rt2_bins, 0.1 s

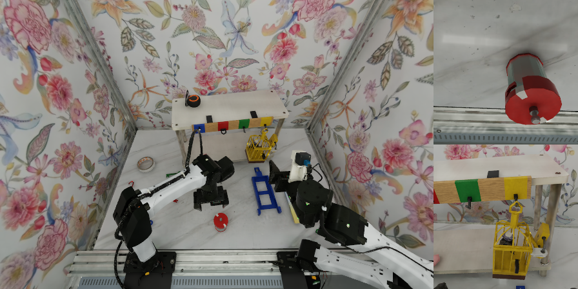R 231 -184 366, 98 10 -15, 9 -99 -6, 77. L 169 57 148, -17 -6 -98, 11 -99 4, 87. Camera -110 31 878, 64 1 -77, 0 -100 -1

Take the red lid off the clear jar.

0 119 133 122 129 130 133 39 126 118 126 128 131 128 13
